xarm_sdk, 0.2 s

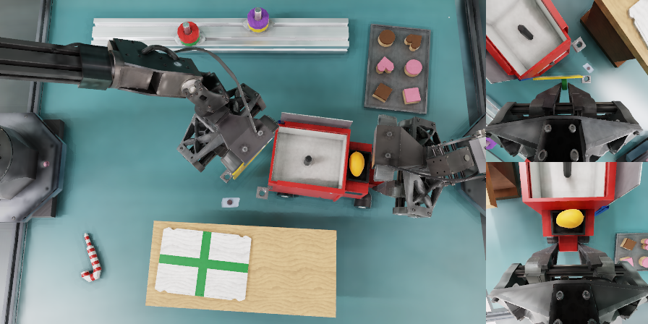R -17 -212 49, 5 41 -91, 99 -13 0, 40. L 23 29 62, -27 -31 -91, -73 69 -2, 12. Camera -167 -9 796, 23 4 -97, 1 -100 -4
right.set_servo_cartesian([-16.5, -212.3, 48.7, -179.9, -24.5, 82.7])
right.set_gripper_position(461)
left.set_servo_cartesian([22.8, 28.9, 61.7, -178.9, -24.0, -133.7])
left.set_gripper_position(138)

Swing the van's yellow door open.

right.set_gripper_position(279)
left.set_servo_cartesian([26.5, 33.4, 59.2, -180.2, -24.1, -135.7])
left.set_gripper_position(299)
